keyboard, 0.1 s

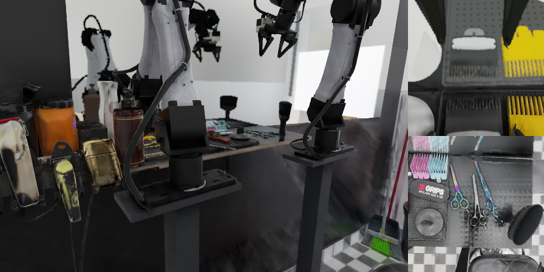R 240 -90 954, -24 90 37, 83 -1 55, 92. L -234 189 841, -40 69 60, 85 4 52, 53. Camera 220, 0 22 98, 100 -1 0

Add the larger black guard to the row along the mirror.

L> d4 r9 i1 j1 x1
